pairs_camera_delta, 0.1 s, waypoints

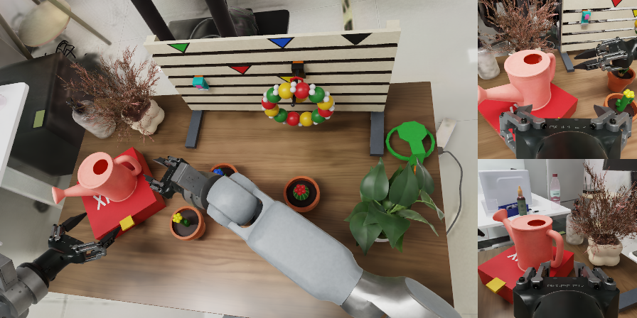R -214 23 858, -69 -20 69, 48 -84 24, 40. L -312 139 815, 44 -48 75, 90 24 -37, 102. Camera 857, -26 -38 -89

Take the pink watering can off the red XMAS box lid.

R: position x=-4 y=+1 z=+7 rotation rx=+0.2 ry=+0.5 rz=-1.0
